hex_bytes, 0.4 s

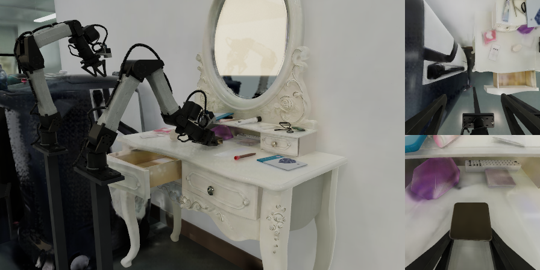R 37 328 1388, 62 53 58, 69 0 -73, 57. L -500 36 1585, 37 87 34, 70 -2 -72, 91. Camera 346, 0 21 98, 100 0 0

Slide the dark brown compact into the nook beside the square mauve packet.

78780CA0C7F87A1800816800800800800800800061
